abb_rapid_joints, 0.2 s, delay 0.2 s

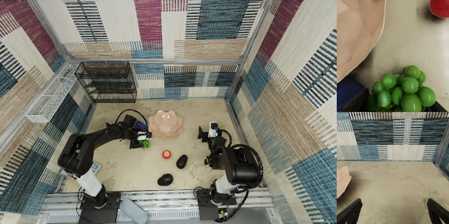R joints -3 88 11 70 -6 1, 366 -307 134, 99 5 -14, 4 -100 -3, 93. L joints -23 101 60 -28 23 70, 327 102 58, 16 -49 -86, -98 4 -20, 72. Camera -123 -60 895, 64 0 -77, -2 -100 -1
T_ROB_R: MoveAbsJ [-3.0,88.0,11.2,69.9,-5.8,1.2], vmax, fine, tool0;
T_ROB_R: g_MoveTo 92.6;
T_ROB_L: MoveAbsJ [-22.5,100.7,60.4,-28.1,23.0,69.7], vmax, fine, tool0;
T_ROB_L: g_MoveTo 72.5;

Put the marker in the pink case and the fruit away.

T_ROB_L: MoveAbsJ [-22.0,98.3,60.3,-30.9,24.0,70.2], vmax, fine, tool0;
T_ROB_L: g_MoveTo 67.0;
